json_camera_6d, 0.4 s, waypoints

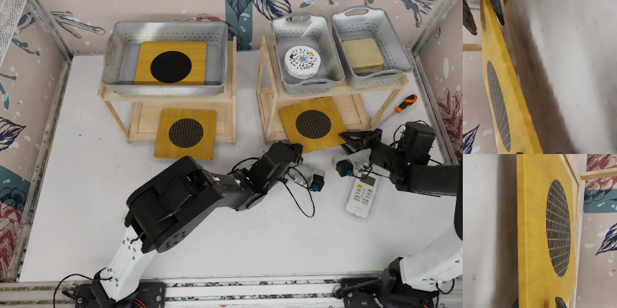R 303 -42 863, -62 -40 68, -16 -78 -61, 22. L 179 -11 864, 61 -42 68, -19 75 64, 20. Camera 808, 0 -44 -90
{"right": {"position": [0.303, -0.042, 0.863], "rotation": [-0.771, 0.482, -0.416, -0.159, -0.778, -0.608], "gripper": 0.022}, "left": {"position": [0.179, -0.011, 0.864], "rotation": [0.769, 0.518, -0.374, -0.194, 0.748, 0.635], "gripper": 0.020}}

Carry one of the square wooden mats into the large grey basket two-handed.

{"right": {"position": [0.305, -0.058, 0.842], "rotation": [-0.753, 0.497, -0.431, -0.066, -0.709, -0.702], "gripper": 0.000}, "left": {"position": [0.179, -0.034, 0.833], "rotation": [0.754, 0.437, -0.491, 0.046, 0.710, 0.703], "gripper": 0.001}}
